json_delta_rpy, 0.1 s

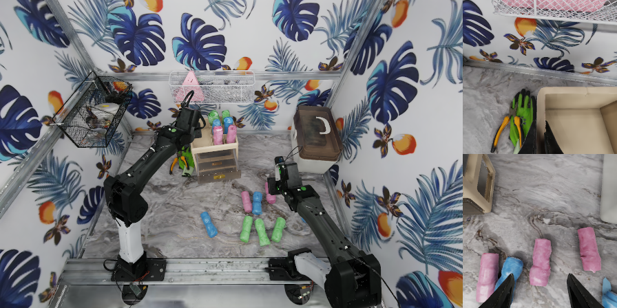R 312 -250 154, 65 8 -76, 12 -99 0, 57. L 522 129 274, 81 14 -57, 17 -99 -1, 8. Camera -116 -58 886, 62 0 -78, 0 -100 0

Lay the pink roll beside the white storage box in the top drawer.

{"right": {"position": {"x": 2.6, "y": -8.3, "z": -3.0}, "rotation": {"roll": 0.0, "pitch": 1.2, "yaw": -0.1}, "grip": 0.60}, "left": {"grip": 0.00}}
